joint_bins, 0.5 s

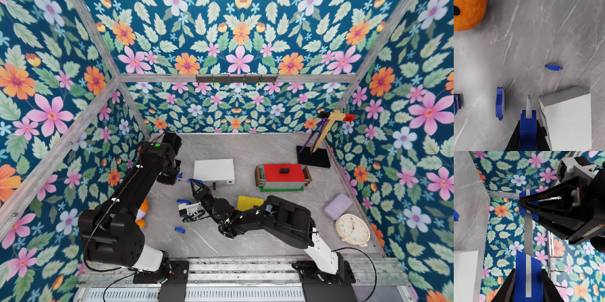R joints 67 131 70 72 24 -101, 295 206 172, 73 67 13, -17 0 98, 25. L joints -7 90 80 -69 -11 -87, 320 299 177, 20 18 -96, 97 -17 17, 13. Camera -44 63 804, 63 0 -77, 0 -100 0

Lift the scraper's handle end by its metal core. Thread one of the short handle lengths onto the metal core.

128 128 128 128 128 128 0 125 128 128 128 127 125 25
